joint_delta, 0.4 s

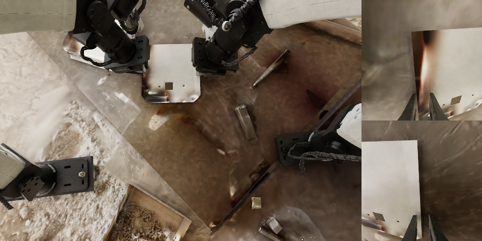R joints 43 101 54 -33 -11 51, 217 -74 16, 1 27 -96, -13 -96 -27, 16. L joints -39 105 61 -37 14 -32, 242 75 16, -4 -27 -96, -12 -95 28, 17. Camera -10 2 516, 21 -1 -98, -12 -99 -1

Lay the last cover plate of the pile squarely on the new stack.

R512504514566483510499 L489501514538549501499
